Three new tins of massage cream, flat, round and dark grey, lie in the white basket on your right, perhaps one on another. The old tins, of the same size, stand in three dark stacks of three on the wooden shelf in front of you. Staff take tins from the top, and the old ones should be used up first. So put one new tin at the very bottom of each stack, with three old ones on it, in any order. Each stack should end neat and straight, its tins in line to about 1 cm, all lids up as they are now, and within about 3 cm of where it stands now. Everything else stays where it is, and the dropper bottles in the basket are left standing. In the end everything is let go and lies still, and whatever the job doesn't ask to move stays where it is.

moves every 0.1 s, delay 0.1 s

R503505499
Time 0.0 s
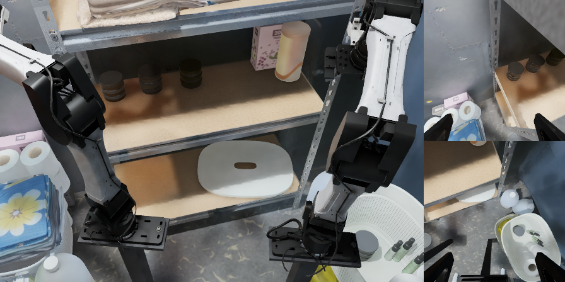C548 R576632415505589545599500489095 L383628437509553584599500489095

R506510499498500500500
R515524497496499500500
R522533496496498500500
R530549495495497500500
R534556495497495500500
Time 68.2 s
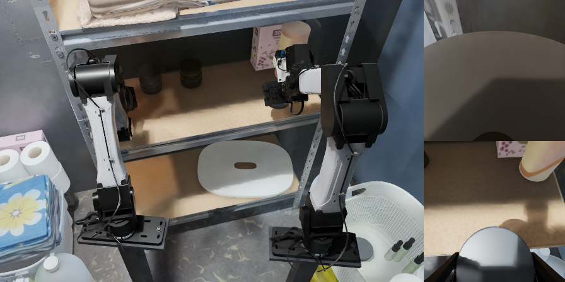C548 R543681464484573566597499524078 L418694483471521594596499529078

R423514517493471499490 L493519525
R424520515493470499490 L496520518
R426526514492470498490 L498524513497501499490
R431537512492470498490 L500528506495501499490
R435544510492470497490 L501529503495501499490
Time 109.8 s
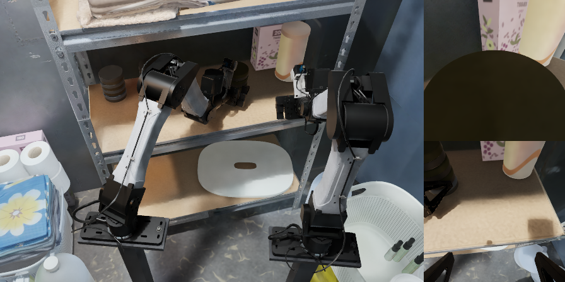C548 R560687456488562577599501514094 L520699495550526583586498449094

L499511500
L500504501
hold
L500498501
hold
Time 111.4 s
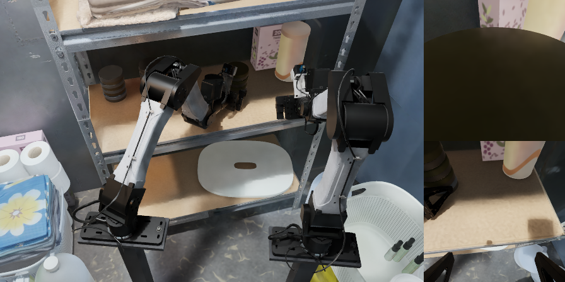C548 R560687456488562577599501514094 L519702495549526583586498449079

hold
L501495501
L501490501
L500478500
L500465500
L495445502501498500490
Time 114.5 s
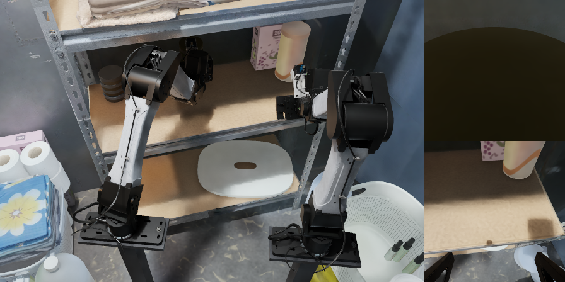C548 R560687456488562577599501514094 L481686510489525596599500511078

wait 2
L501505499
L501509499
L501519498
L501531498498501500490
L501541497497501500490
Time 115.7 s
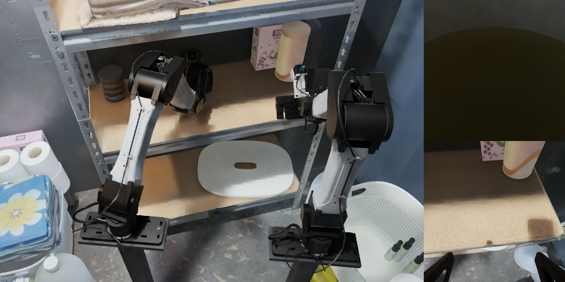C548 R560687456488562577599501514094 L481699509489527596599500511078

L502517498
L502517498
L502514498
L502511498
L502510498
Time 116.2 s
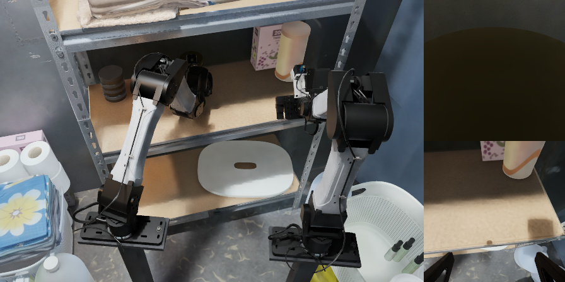C548 R560687456488562577599501514094 L481701509489526596599500511078

L502510498
L502511498498501500505
L502511498
L502511498498501500507
L502511498
L502509499
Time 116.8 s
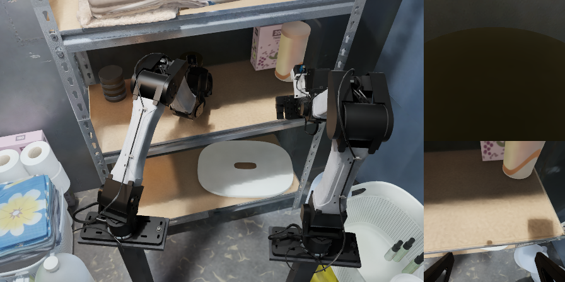C548 R560687456488562577599501514094 L481702509489526596599500511079

L502507499
L502507499498501500514
L502508499
L501506499499500500508
L501506498
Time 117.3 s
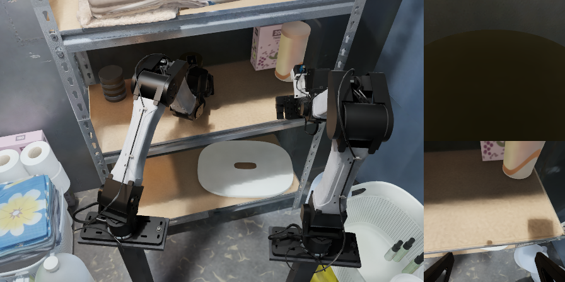C548 R560687456488562577599501514094 L481702509489525596599499511091

L501502499
L500498499
L500494499
L500490499500500501500
L501479497
L500469496501500501500
L503461480
L505455466
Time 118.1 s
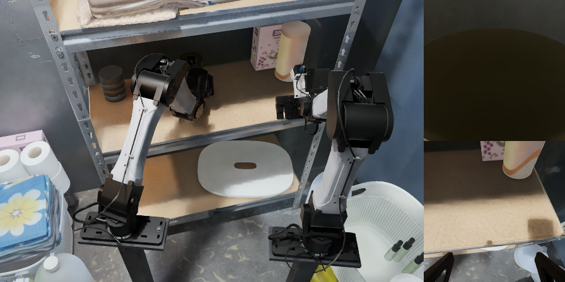C548 R560687456488562577599501514094 L481699508490525596599499511091

L508459449
L511464441
L509472443502498501500
L504475451503497500500
L499478466504496500500
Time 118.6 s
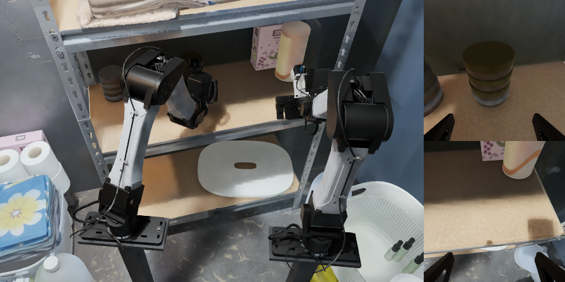C548 R560687456488562577599501514094 L486690486493526596600501507091

L497480477504496499500
L496482488503496499500
L494485493502496499500
L494486496502497500500
L494488496502497500500
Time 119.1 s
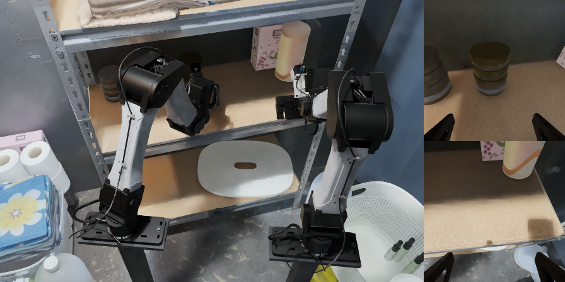C548 R560687456488562577599501514094 L485688481491524597600500509091

L495489496
L496489496
L497490497
L498494498
hold
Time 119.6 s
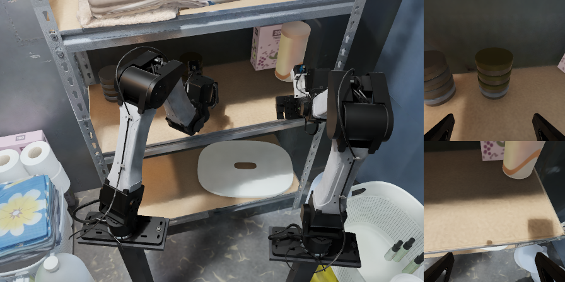C548 R560687456488562577599501514094 L484684480489521597599499512091

L500504499
L501504499
L501503499
L501503500
L500503500
L499503500
L500502500
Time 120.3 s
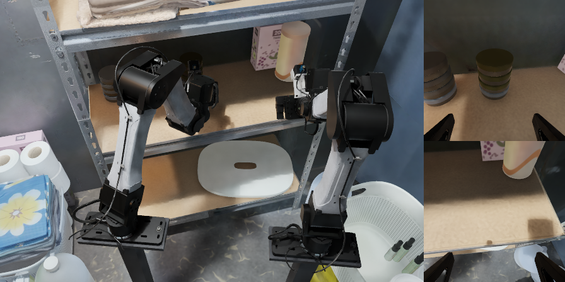C548 R560687456488562577599501514094 L484685480489522597599499512091

hold
hold
hold
hold
hold
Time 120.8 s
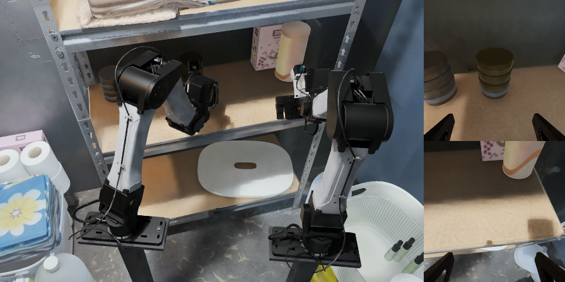C548 R560687456488562577599501514094 L484685480489522597599500512091

hold
hold
hold
hold
hold
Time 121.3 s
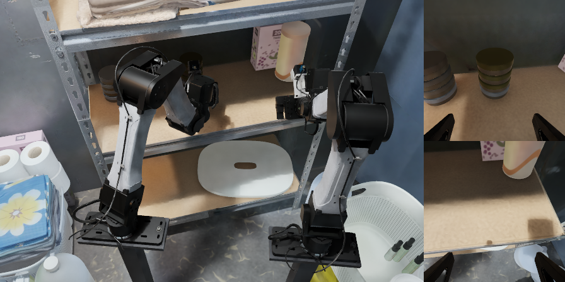C548 R560687456488562577599501514094 L484685480489522597599500512091

hold
hold
hold
hold
hold
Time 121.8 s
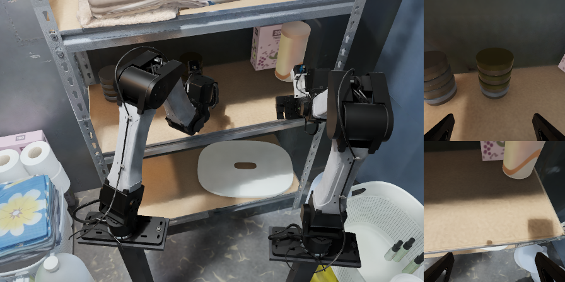C548 R560687456488562577599501514094 L484685480489522597599500512091

done
